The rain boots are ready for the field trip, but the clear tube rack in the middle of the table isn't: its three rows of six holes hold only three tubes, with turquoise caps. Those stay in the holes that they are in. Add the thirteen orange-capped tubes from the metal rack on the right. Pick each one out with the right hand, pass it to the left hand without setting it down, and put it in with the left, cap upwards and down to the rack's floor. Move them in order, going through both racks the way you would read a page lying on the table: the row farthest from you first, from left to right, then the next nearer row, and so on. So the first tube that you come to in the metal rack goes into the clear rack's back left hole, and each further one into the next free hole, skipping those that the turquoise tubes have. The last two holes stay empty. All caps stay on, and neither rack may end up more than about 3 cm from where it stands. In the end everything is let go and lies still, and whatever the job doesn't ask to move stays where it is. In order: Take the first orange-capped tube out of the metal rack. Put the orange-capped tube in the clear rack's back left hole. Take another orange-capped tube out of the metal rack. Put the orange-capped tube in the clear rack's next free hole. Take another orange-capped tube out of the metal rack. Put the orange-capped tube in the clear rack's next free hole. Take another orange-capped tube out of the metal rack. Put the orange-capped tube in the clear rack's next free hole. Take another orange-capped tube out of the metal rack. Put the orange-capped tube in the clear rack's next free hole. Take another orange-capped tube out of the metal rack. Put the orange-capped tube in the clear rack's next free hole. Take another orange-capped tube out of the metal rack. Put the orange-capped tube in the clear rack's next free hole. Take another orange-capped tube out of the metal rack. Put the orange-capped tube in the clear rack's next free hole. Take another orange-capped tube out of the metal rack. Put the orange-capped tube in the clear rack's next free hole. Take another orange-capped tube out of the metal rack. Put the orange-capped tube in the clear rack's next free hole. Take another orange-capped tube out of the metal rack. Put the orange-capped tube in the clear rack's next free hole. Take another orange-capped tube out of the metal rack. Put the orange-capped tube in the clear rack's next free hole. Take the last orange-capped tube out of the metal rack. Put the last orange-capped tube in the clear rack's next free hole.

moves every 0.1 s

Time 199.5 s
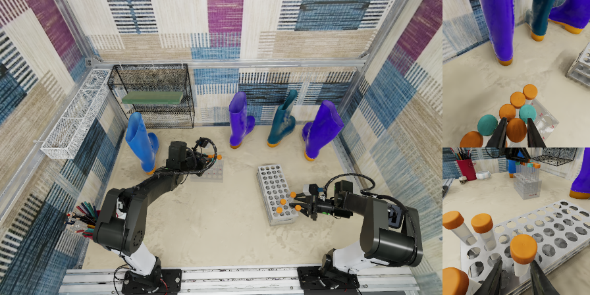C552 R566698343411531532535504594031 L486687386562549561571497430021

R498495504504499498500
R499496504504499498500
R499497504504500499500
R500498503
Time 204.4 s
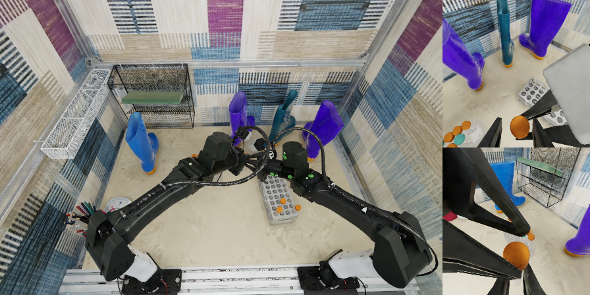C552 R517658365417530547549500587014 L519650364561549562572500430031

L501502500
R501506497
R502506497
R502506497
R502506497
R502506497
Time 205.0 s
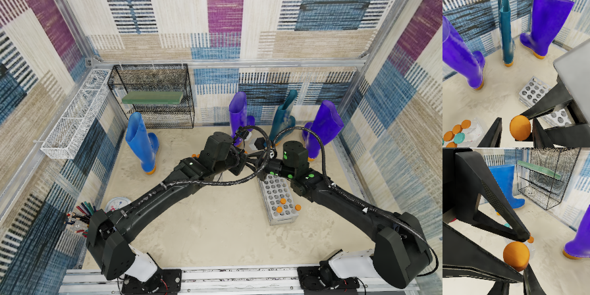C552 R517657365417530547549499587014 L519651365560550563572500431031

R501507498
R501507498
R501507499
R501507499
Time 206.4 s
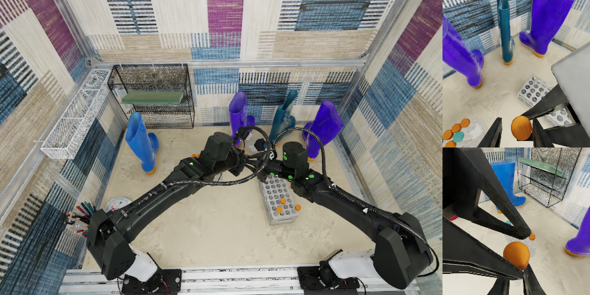C552 R517659364417531546549500587014 L519651364560551562572499431030

L500497501501500499494
L499497501501500499488
L499497501501500500488
L498497502501499500488
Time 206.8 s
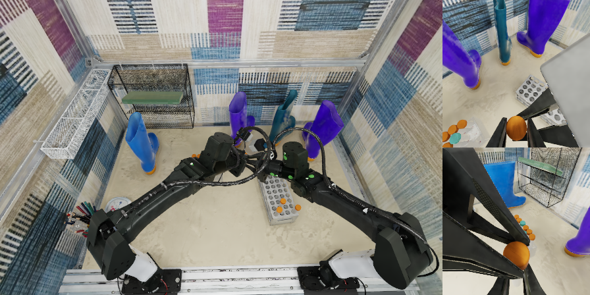C552 R517659364417531546549500587014 L520651363562551560571498429020

L499497501501499500489
L499497501501499500494
L499497501501499500494
L499497502501499500494
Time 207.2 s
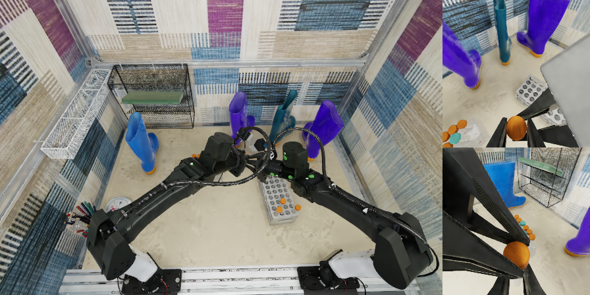C552 R517659364417531546549500587014 L520651363561551560571498429020

L499497502501499500504
L499498501
L499498501
L499498501
L499497501
L499498501
L499498501
L499498501
L500498501
L500498501
L500497501
L500498501
R501500500500500500519 L499498501
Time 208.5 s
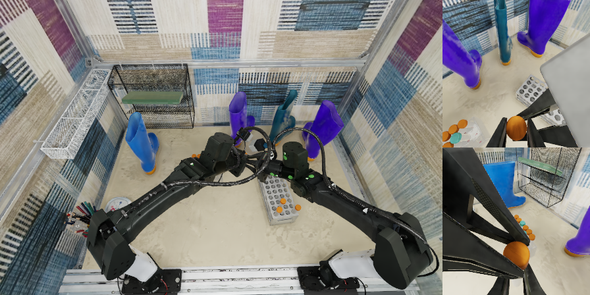C552 R517659364417531547549500587017 L520651364561550561571499430020

R501500500500500500519 L500498501
R510501495500500500513 L495499503
R518500491 L489504503
R535505480498499495500 L480508509497502501500
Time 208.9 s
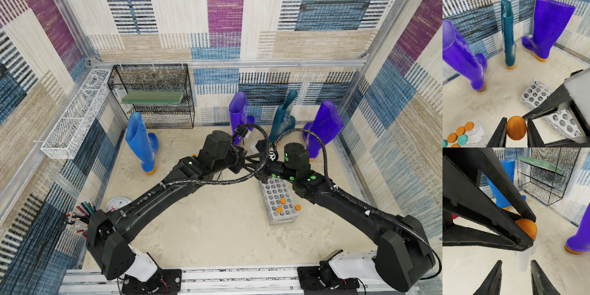C552 R520659362418532547550501587032 L518649367559548565574500432020

R547510472496499491500 L474509513497503501500
R555519462492498484500 L473513518496505501500
R557531455488497479500 L474516520495506501500
R558544451484496475500 L477520522495507501500
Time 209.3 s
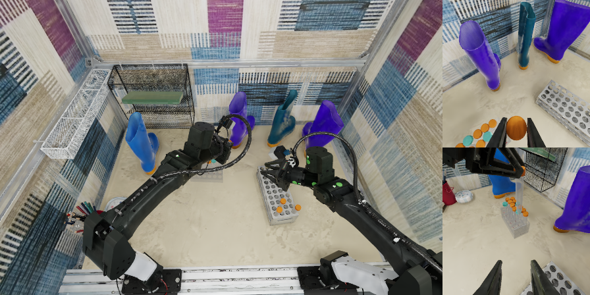C552 R537660354424544548552497585032 L506648376557547568576501436020

R559550449481496473500 L479523525495508501500
R551547453483495477500 L486529522494509501500
R542540457486494481500 L490532516494509501500
R528529467490494488500 L498529507494509500500
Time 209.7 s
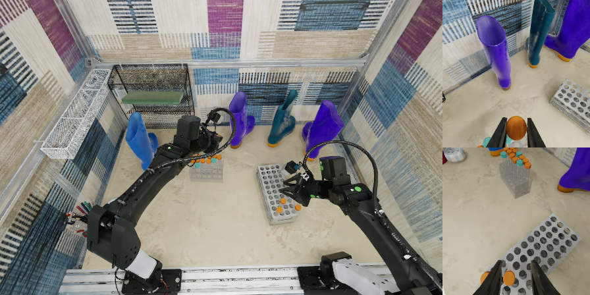C552 R553673343437567540552499585032 L497651385556548567576501435020

R518523474493494492500 L502524502495509499500
R509516482495495496500 L505523498495508499500
R504512487497496498500 L506524496494507500500
R501507491498497499500 L507525495493506501500
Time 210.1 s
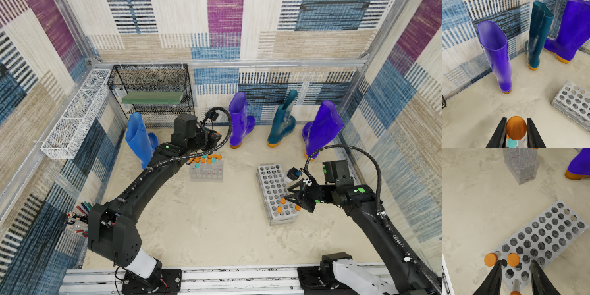C552 R556676339440571535549499587032 L497650387559545567574502433020

R501505493 L506527495492505501500
R501505494 L506528495492505501500
R501505495 L506527495491505501500
R500504496 L504525495492504501500
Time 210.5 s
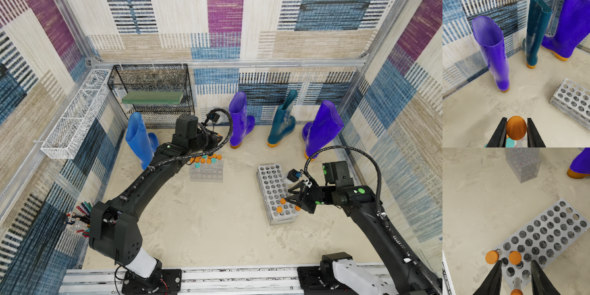C552 R556677338440572534548499588032 L498654386560547564573500431020

R500502497 L502518495494503501500
L500511495496501500500
L499504497
L499501499
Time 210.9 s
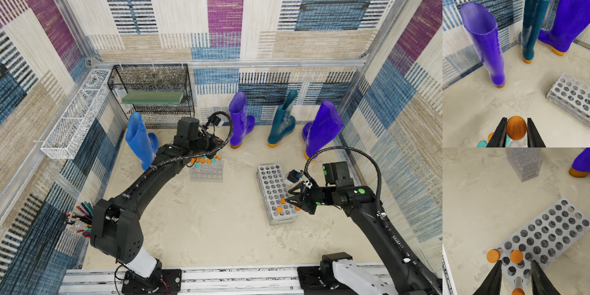C552 R556678337439572533548500588032 L498658385562550561571498430020

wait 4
L499498500
hold
hold
L499498500
hold
R500500501 L500508502502500500509
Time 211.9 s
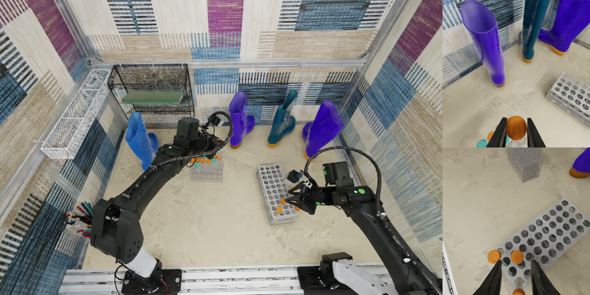C552 R556678337439572533548500588032 L498658385561551561571497430020

R500499502500501501500 L501518504504500499500
R498503504 L501529504503500499500
R495507506501501501500 L502531505504500499500
R493512506 L503522506505500499500
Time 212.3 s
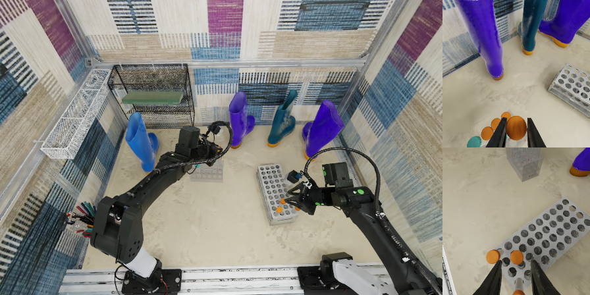C552 R556679337439572533548501588032 L498669384561552560571497430020

R493513507 L503518507505500499500
R495511506 L503516508504500499500
R497510507 L503517507504500499500
R498509507 L503520506503500499500
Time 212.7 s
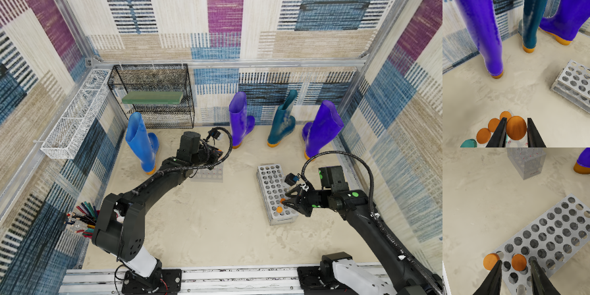C552 R555684337438571533548502588032 L498675384561551560571497430020

R498509506 L503522505503500499500
R498508506 L503521506
R498507506 L503520505
R498506505 L503517504
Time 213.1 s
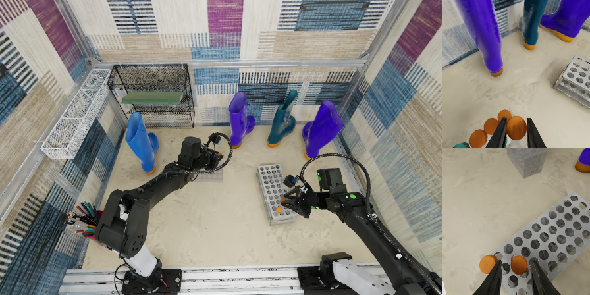C552 R555686338438571533548501588032 L498681385562550561571498430020

R499505505 L502515503
R499504505500501498500 L502513502501500500500
R499504504 L502513502
R499504504 L502513502500500501500
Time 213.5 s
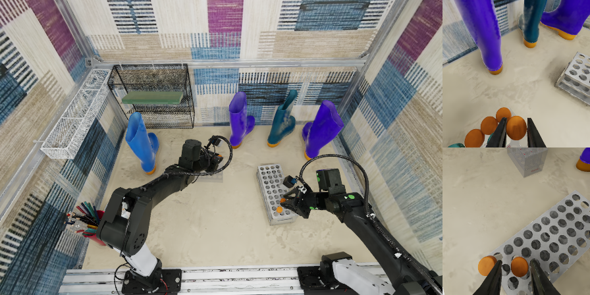C552 R554687338438571533548501588032 L498684385562549561571498430020

R500504504 L501514501
R500504504 L501513501
R500504504 L501511501
R500503504 L501509501
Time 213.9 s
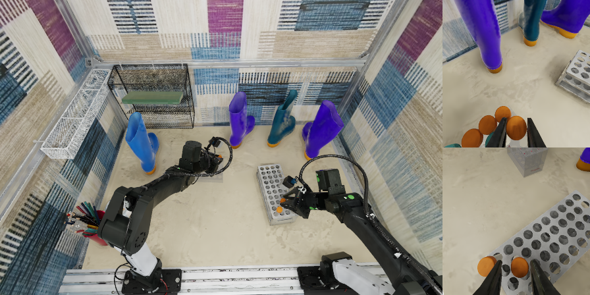C552 R554687338438571533548501588032 L498685385562550561571498430020

R500502504 L501508501
R500503504 L501507501
R500502503 L501506501
R500501502 L501503501
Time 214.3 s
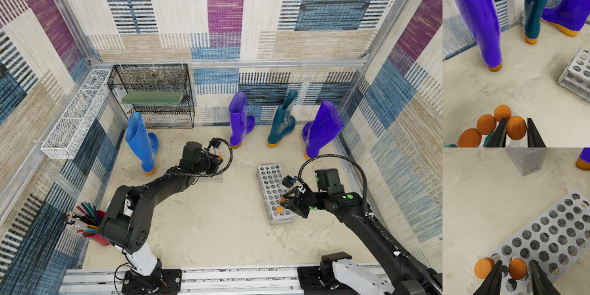C552 R554688338439572534549501587032 L498687385561550561572498430020

hold
hold
hold
hold
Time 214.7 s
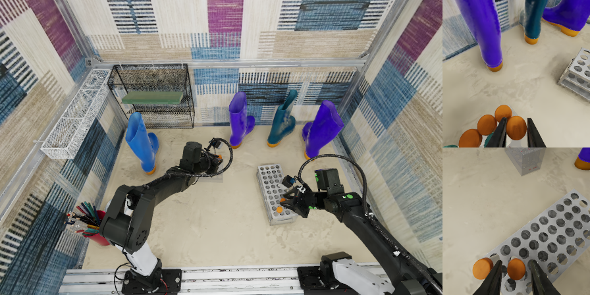C552 R554688339439572534549500587032 L498687385561550561572498430020

hold
hold
R500500500500499500494 L500500500499500500520
R500500500500499500494 L500500500499500500520
R500500500500499500488 L500499499499500500512
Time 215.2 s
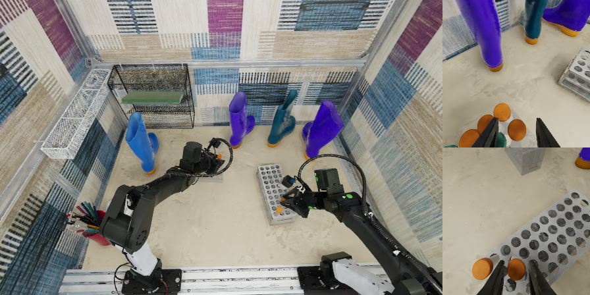C552 R554688339439572534549501587025 L498687385561550561572498430039

R500499500500499500488 L500498499
R500499499500499500488 L499490498
R500499499500499500489 L498483497
R500492497499500500494 L499470495500500499500
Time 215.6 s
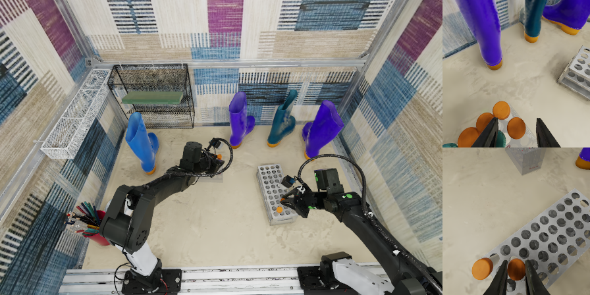C552 R554688339439572533549500587019 L498688385561552560572497431039

R501485496498500500494 L500456492503500497500
R502468497498500500494 L504450485508500494500
R502453498498500500504 L507452479511499491500
R502441497 L510466472512499489500
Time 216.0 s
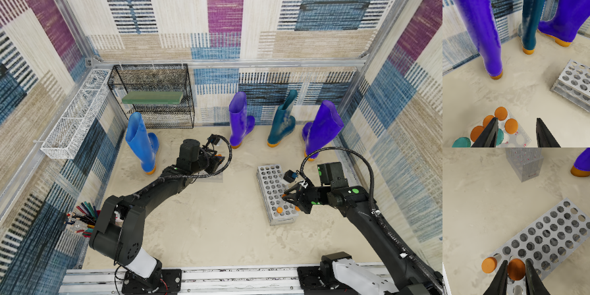C552 R554678339439572534548500588019 L499676380563544564572499430039

R503439494496500500500 L512479468512499488500
R503435495496501500500 L511482469513498487500
R502432495496502500500 L511477472515498485500
R485444507496502501500 L511470473517497484500
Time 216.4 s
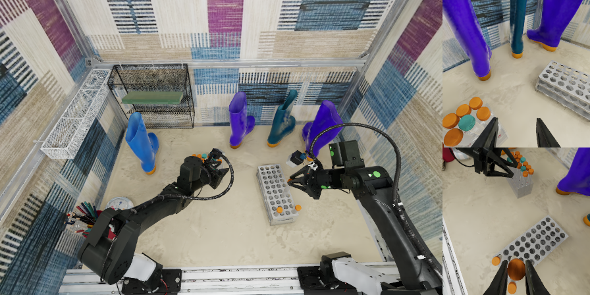C552 R554654342439570537549497587019 L503678368567534566570499429039

R468457519497503501500 L511467474518497483500
R451484528495503500500 L511467474518497483500
R444499537496505500500 L510468474518497483500
R442505543499506500500 L510471479516497484500
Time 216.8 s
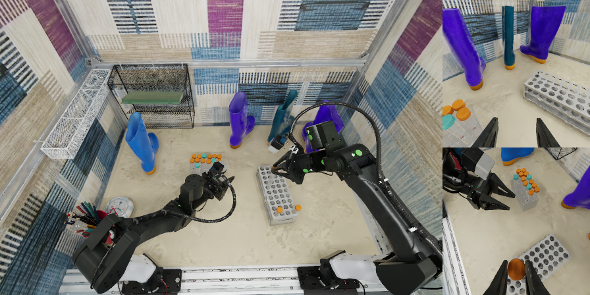C552 R538649348438573529544502590019 L508676358571518568570500428039

R441502547502507501500 L511473483514497485500
R448496544504507502500 L509475493510497488500
R456492539504506503500 L508483500506497491500
R470491530504505503500 L507489508503497494500
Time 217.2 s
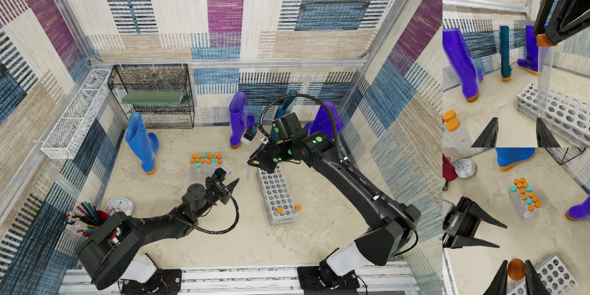C552 R521652360439574529545503589019 L511673355571507570570501429039

R478491522504504503500 L510491512502498496500
R488491514504504502500 L513489515502499496500
R493491509503503502500 L515485517503499496500
R496491507503503502500 L515485516502500496500
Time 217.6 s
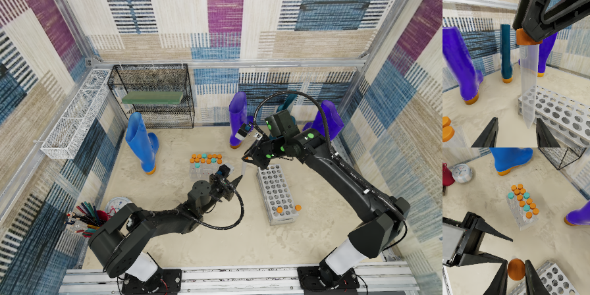C552 R518652362439573530547502588019 L515674360570507571571501430039

R497492507503503502500 L515487515502500496500
R497493507503502502500 L513488512502500496500
R497494505503502502500 L511489510501500497500
R497494504 L507489506501500497500
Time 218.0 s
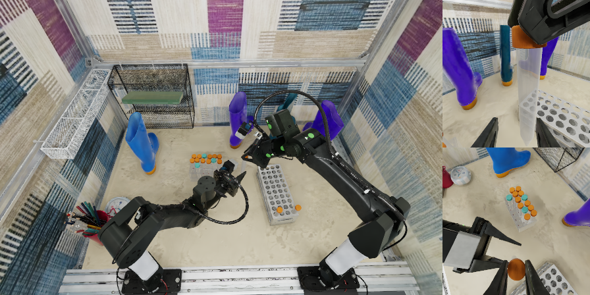C552 R517651363439572532548502588019 L519673364570506571571501430039

R498495503 L505488503501500497500
R499496502 L503492502
R500498502 L503493501
R500498501 L503493501
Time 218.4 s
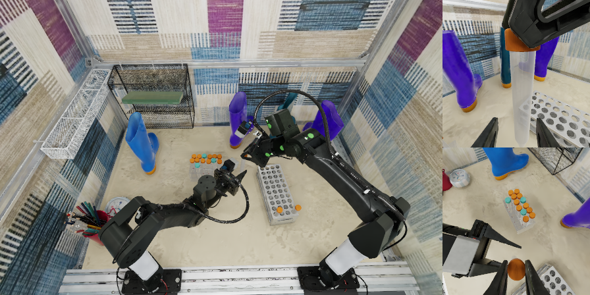C552 R517650364439571533549501587019 L519672364570505571571501430039

L503493501
L502494501
L501497501
hold
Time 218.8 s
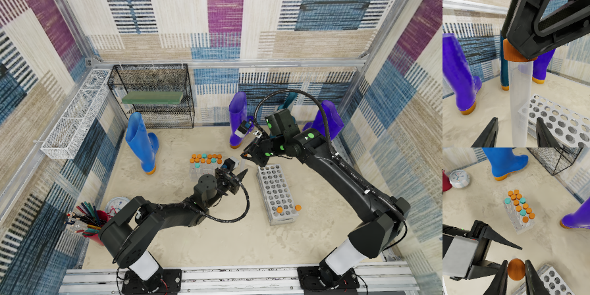C552 R517650364438571534549501587019 L520671364570504571571499430039

hold
hold
hold
L500500500500500500494
L500500500500500500494
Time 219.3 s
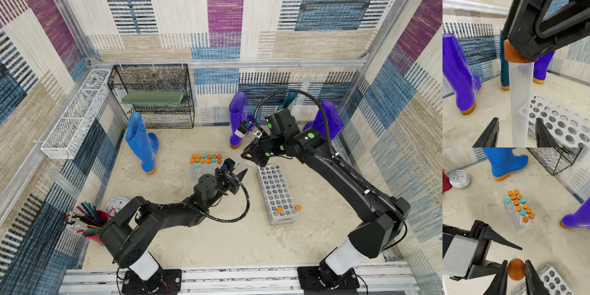C552 R517650364438571534549501587019 L520670364570504571571499430036

L500500500500500500488
L500500500500500500488
L500500500500500500488
L500500500500500500488
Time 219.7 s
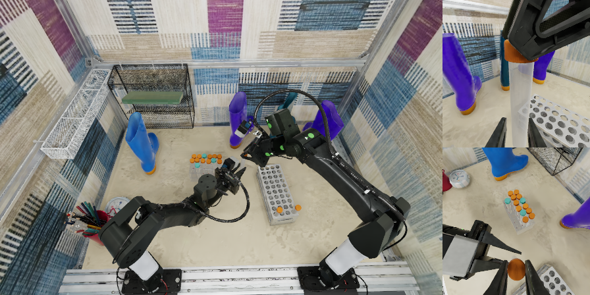C552 R517650364438571534549500587019 L520670364570504571571499430019

L500500500500500500488
L499500500500500500490
L499500501500499500492
L499501501500500500495
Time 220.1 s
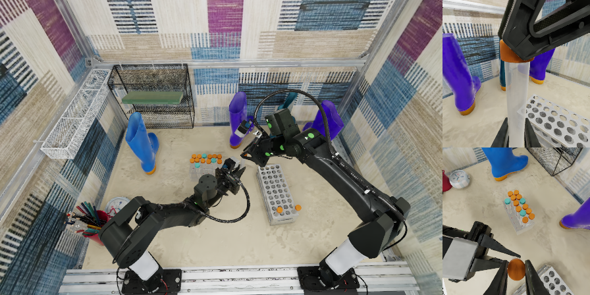C552 R517650364438571534549500587019 L520670364571504571571499429014

L499500501500500500495
L499500501500500500504
hold
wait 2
R499499500500500500516
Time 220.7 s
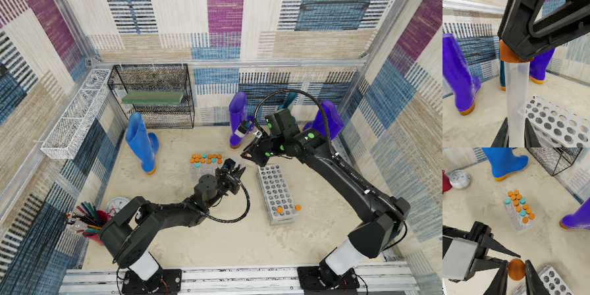C552 R517650364438571534549500587021 L520670364571504571571499429014

R498497501501500501516
R497495503504499506511
R495493504508499512500
R497495502511499519500
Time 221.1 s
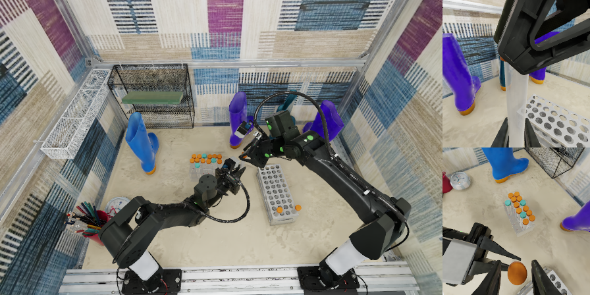C552 R516652364436568535548500588034 L520670364571504571571499429014

R499493500514499524500
R499487503517500528500
R496483506519500530500
R494486507518499527500
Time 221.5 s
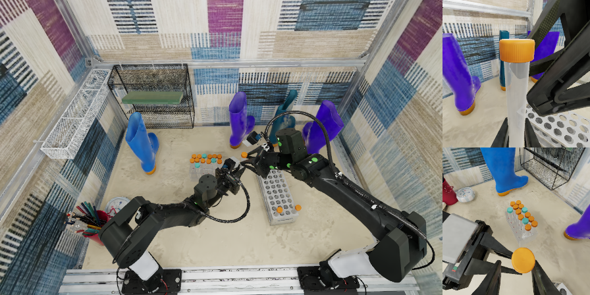C552 R517656362424551541548502587034 L520670364571504571571499429014

R494489507516499524500
R495492507513500518500
R496494505511500514500
R498494503508500510500
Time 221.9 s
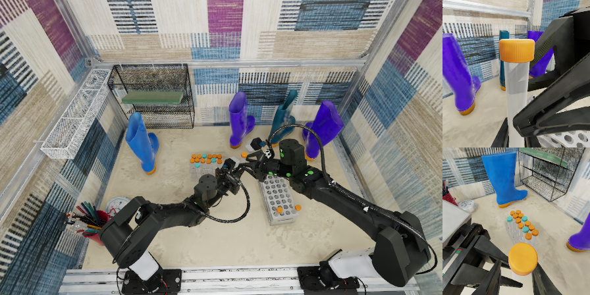C552 R516660363418537544548501588034 L520670364571504571571499429014

R500496502505500507500
R501496501504500504500
R501496501503500503500
R502498500502500503500
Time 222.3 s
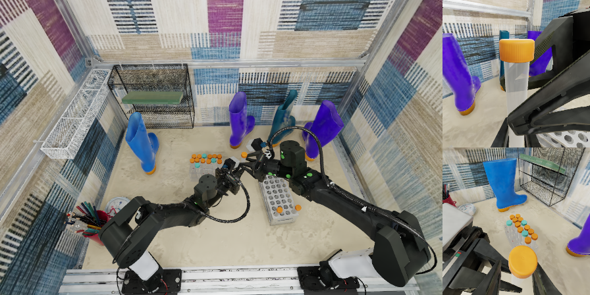C552 R516659364417533545548500588034 L520670364571504571571499429014

R502499500
R502500500
R502499500
R502499500
